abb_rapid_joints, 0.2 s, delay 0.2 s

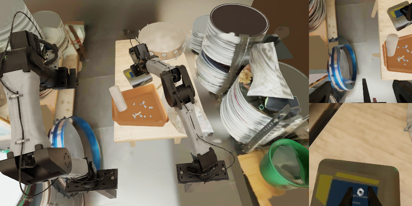R joints 23 143 115 -22 -3 -5, 575 28 35, 56 31 -77, 49 -87 1, 23. L joints 13 77 98 -83 6 11, 277 274 306, 47 -1 -88, 0 -100 2, 92. Camera -174 -29 833, 54 -3 -84, -7 -100 -1
T_ROB_R: MoveAbsJ [23.2,142.6,114.9,-22.3,-3.5,-4.8], vmax, fine, tool0;
T_ROB_R: g_MoveTo 23.1;
T_ROB_L: MoveAbsJ [12.6,77.4,97.8,-83.5,6.5,10.9], vmax, fine, tool0;
T_ROB_L: g_MoveTo 92.2;

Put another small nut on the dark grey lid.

T_ROB_R: MoveAbsJ [23.0,142.5,115.9,-22.3,-4.2,-4.7], vmax, fine, tool0;
T_ROB_R: g_MoveTo 23.7;
